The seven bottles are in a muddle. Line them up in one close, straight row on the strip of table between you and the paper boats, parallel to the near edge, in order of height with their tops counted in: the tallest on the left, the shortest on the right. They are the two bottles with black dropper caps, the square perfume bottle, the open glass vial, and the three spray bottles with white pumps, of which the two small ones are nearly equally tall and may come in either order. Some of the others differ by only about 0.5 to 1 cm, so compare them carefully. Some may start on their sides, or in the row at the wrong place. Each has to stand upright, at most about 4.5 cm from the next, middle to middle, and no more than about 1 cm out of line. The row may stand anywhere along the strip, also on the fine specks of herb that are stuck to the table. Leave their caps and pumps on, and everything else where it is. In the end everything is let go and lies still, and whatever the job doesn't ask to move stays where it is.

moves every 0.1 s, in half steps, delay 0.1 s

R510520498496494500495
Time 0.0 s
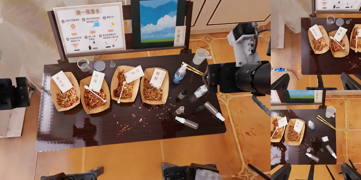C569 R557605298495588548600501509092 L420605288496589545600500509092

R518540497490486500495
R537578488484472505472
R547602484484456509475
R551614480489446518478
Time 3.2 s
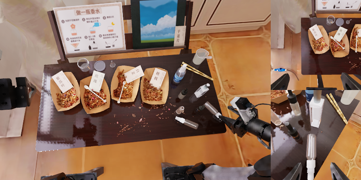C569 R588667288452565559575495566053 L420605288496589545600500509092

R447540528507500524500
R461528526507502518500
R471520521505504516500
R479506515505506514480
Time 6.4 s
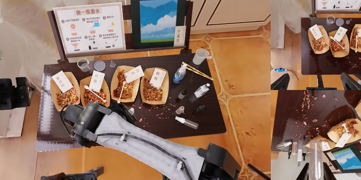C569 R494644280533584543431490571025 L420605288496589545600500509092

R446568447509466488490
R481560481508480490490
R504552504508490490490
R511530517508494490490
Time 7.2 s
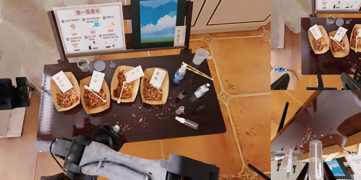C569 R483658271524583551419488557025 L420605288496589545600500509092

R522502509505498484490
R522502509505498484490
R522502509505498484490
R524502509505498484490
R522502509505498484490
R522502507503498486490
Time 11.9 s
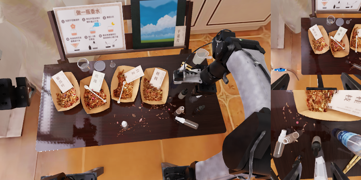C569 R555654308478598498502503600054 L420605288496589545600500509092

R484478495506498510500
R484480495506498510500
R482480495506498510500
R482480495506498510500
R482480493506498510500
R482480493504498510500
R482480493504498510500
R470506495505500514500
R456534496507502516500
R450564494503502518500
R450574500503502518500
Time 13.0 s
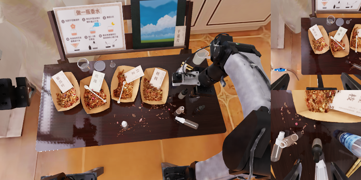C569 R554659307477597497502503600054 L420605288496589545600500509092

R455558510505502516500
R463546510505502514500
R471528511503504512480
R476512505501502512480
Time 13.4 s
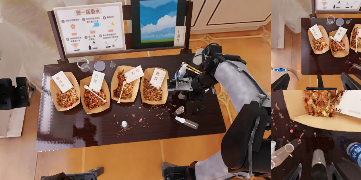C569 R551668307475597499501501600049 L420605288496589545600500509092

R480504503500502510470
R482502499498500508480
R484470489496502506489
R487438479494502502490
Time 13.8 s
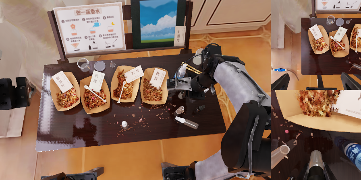C569 R551669308475597501502499600025 L420605288496589545600500509092

R460414456494506502490
R433394435496510500490
R400392413502514502490
R384408401504516506490
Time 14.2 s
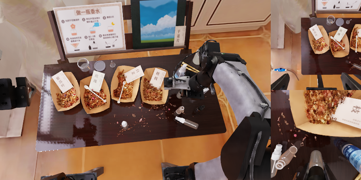C569 R545659306476597504502497600025 L420605288496589545600500509092

R373446386498514510490
R369472384496512510490
R367498392497504512490
R366512404503496514490
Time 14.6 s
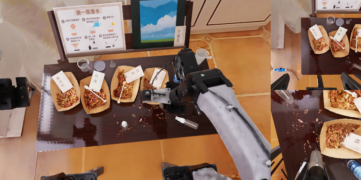C569 R524651289474596506500494600025 L420605288496589545600500509092

R387530433505498516490
R402540457507500516490
R433540485507506514490
R450532502509508512490
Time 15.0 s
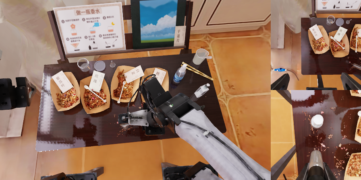C569 R507659274470595503492495600025 L420605288496589545600500509092

R465516512510508510490
R477506513506506508490
R484500509504504506490
R488498505502502506490
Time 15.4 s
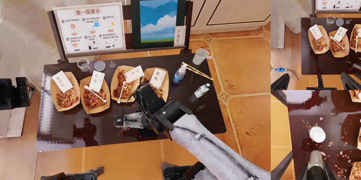C569 R504662275468595506495491599025 L420605288496589545600500509092

R490498502
R490498502
R490498500
R490498500
R492498500
R492498500
R490498500
R490498500
R492498500
R492498500
R476506503498498502490
R462514504494494500490
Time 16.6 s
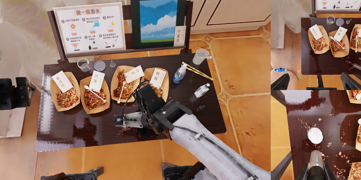C569 R504662276468595507495491599025 L420605288496589545600500509092

R458522504490494496490
R455516510492494498490
R461504516498498502490
R467502515498498502490
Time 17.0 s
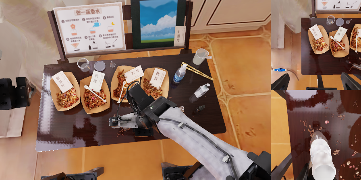C569 R501668275474596498491499600025 L420605288496589545600500509092

R475496511
R478492509
R486494503500500504514
R488496501500502504509
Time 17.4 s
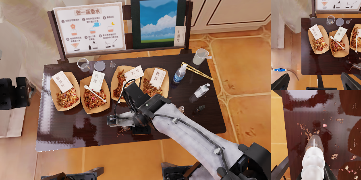C569 R499669276474597497490500600027 L420605288496589545600500509092

R490496502500502504540
R492498500500502502532
R498468494496498506517
R505436486492496510500
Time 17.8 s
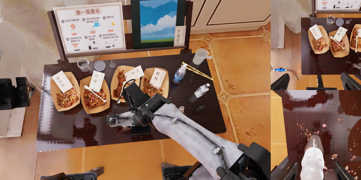C569 R499669276474597498490500600067 L420605288496589545600500509092

R544422492489516520500
R580414496487536531500
R626422508490556538493
R646442507492564538493
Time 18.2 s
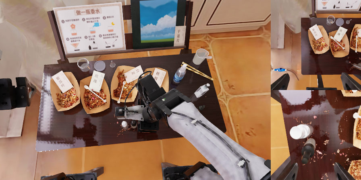C569 R508660280467594503505499600065 L420605288496589545600500509092

R652456505494562534486
R648458507501558530490
R642460504507552528494
R638462502511548527500
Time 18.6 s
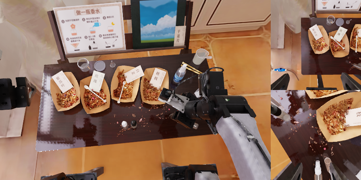C569 R539654286461590521548500588051 L420605288496589545600500509092

R626466498513542523500
R618466501517536521500
R590480506517526517500
R568492511517518515500
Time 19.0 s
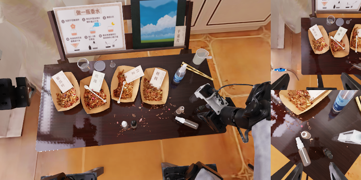C569 R565653285466587537574500567050 L420605288496589545600500509092

R525508515516506511500
R501518526516500509500
R489512524516496507500
R485504517512496509500
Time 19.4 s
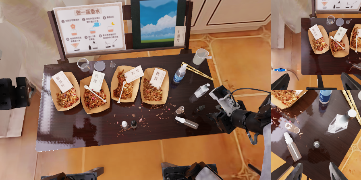C569 R572657285467585541578500562050 L420605288496589545600500509092

R485492515512498509500
R483490513510498508500
R483490511510498510500
R482490509510498510500
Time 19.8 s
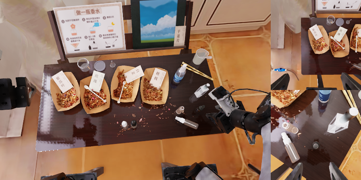C569 R572657286468585542578499562050 L420605288496589545600500509092

R482490509508498510500
R482492509508498510500
R482492509508498510500
R482492509508498510500
R480492507508498510500
R480492507508498510500
R482492507508498510500
R484490507506498508500
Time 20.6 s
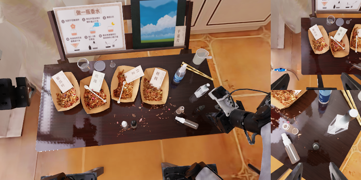C569 R572657286467584543578499562050 L420605288496589545600500509092

R486490507506498508500
R486492505506498508500
R486492507506498508500
R488492507506498506500
R488492507506498506500
R488492505506498506500
R488492505506498506500
R486492505506498508500
R486492505506498508500
R486492505506498506500
R488492505506498506500
R483512517508498506500
R481532529510498506500
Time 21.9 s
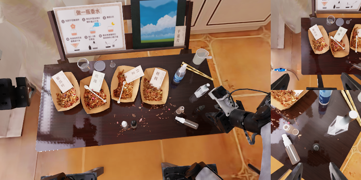C569 R571657287467584543578499562050 L420605288496589545600500509092

R472552537510496508500
R470560543512498511500
R480558541510502504500
R492554538508504498500
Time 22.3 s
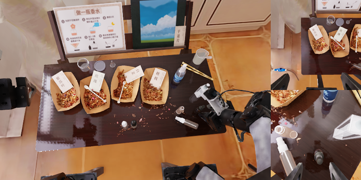C569 R567667289464583542577501564050 L420605288496589545600500509092

R498538534508504496500
R503528528508504496500
R503514520506504498480
R503506514504504498480
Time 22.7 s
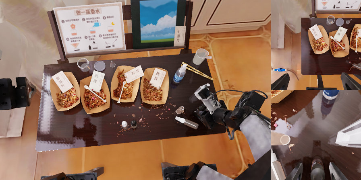C569 R566674292464583544577500564045 L420605288496589545600500509092

R500500508502502500470
R496500502500502502480
R486466497500496506490
R478432497502492510490
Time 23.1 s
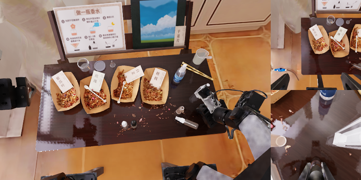C569 R567674294465582545577498563021 L420605288496589545600500509092

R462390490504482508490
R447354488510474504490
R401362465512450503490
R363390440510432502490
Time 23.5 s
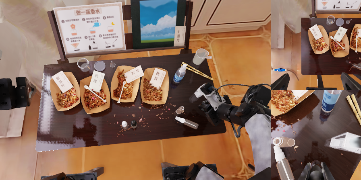C569 R564661294464582545573495568016 L420605288496589545600500509092

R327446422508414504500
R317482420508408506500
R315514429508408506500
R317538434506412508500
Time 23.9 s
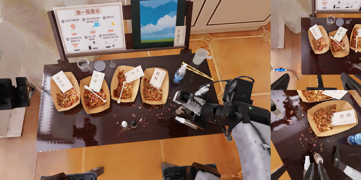C569 R540653286449581530536489592010 L420605288496589545600500509092

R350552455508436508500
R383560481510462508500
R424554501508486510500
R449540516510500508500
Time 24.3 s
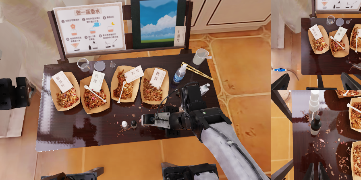C569 R516663275441581506498491600010 L420605288496589545600500509092

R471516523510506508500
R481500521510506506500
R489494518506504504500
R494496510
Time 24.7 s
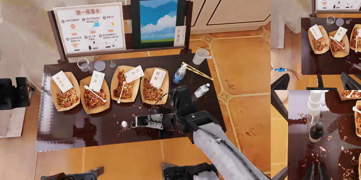C569 R512667277439579509499488599010 L420605288496589545600500509092

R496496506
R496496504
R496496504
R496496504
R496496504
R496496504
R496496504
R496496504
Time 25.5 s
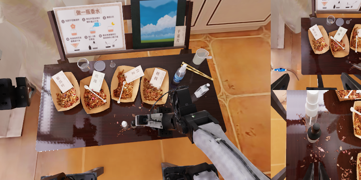C569 R512667277439579509500488599010 L420605288496589545600500509092

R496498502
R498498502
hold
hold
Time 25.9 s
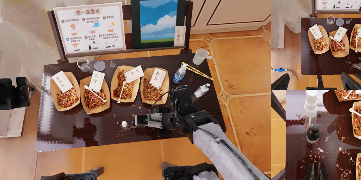C569 R512667277439579510500487599010 L420605288496589545600500509092

R518488501496510500505
R540480500492518498505
R584458498484538495532
R620436493480554495529
R644422499480564497521
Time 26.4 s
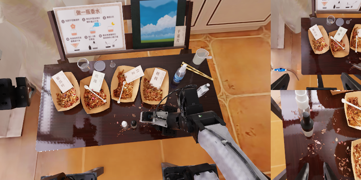C569 R519665279441579516513490599036 L420605288496589545600500509092

R652422495478566499506
R654436495478562503500
R650446499482558505500
R636462502486550507500
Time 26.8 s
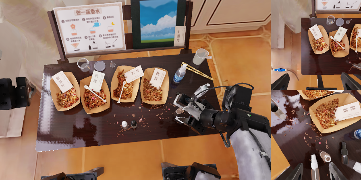C569 R547653284453581535554495584049 L420605288496589545600500509092

R622472506492542506500
R592490506496532506500
R570506507498524504500
R532522507500512502500
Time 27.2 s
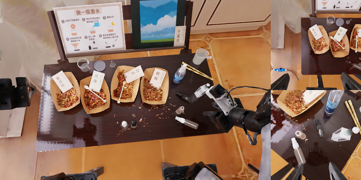C569 R568652286463582543576501565049 L420605288496589545600500509092

R515530515504506500500
R504522510
R500516502
R498506500
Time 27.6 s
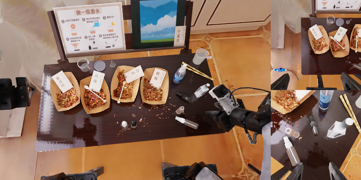C569 R571655288464582545577499563049 L420605288496589545600500509092

R496504498
R494504496
R492504494
R492504494
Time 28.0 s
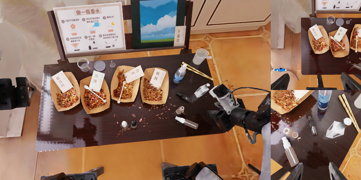C569 R571655288465582546578498563049 L420605288496589545600500509092

R492504494
R492504494
R492504494
R492504494
R492504494
R494502496
R496500498
hold
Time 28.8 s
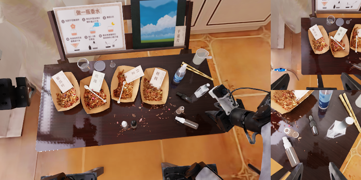C569 R571655288465582545578499563049 L420605288496589545600500509092

hold
R492496508494494498500
R483492515488488491500
R466478533477476479492
R460462546470470465492
R452458550464470448495
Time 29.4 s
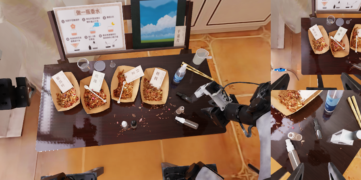C569 R565655292463585537571500571043 L420605288496589545600500509092

R448468542461478436500
R453496528465490428500
R467516525475498423500
R493538518487506433500
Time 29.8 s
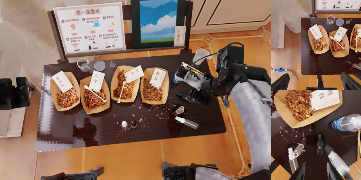C569 R549652302485597516552494585041 L420605288496589545600500509092

R513546525496510446500
R531538527506512462500
R535538526507512472500
R527522519507508480500
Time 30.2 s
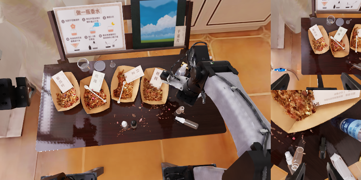C569 R548659302501599511552490585041 L420605288496589545600500509092

R519508519507504486500
R515498517509502488500
R515498513507500488500
R516498511505500488500
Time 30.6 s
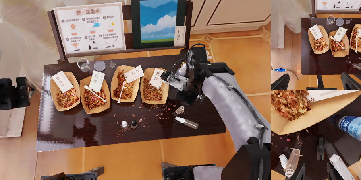C569 R549661303504599512553488584041 L420605288496589545600500509092

R516498509505500488500
R514496509504500490500
R514496509504500490500
R514496509504500490500
R514496509504500490500
R514496509504500490500
R514496509504500490500
R514496509504500490500
R512498507502500490500
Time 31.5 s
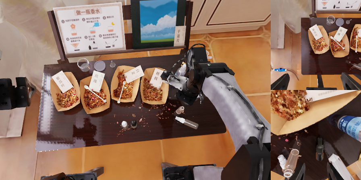C569 R550661304505599513553486583041 L420605288496589545600500509092

R508498504502500492500
R504498502
hold
hold
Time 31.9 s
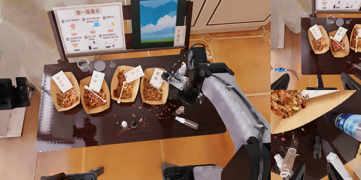C569 R551661304508599514553484583041 L420605288496589545600500509092

hold
R505524512502498498500
R509548520504496498500
R511568523
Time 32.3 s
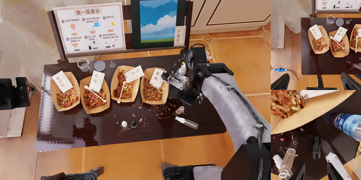C569 R551662305509599515553483583041 L420605288496589545600500509092

R513576525
R513558527506496498500
R513542527506496498500
R511522521506498498489
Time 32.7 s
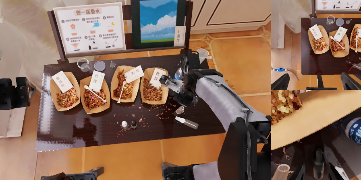C569 R551673306509599513552484584041 L420605288496589545600500509092

R509510516504498498489
R510506506502498500475
R508504498498498500480
R498484492496500504490
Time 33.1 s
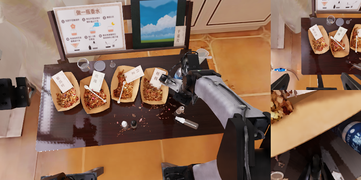C569 R552675308509598516552482584018 L420605288496589545600500509092

R491462486494500510493
R487426485494500510493
R487392485496500508493
R471372473504496508490
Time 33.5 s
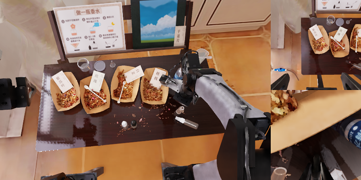C569 R552672307509599513552484584018 L420605288496589545600500509092

R460372450506496508490
R440398413502490510490
R431420397500488510490
R423454384499488516490
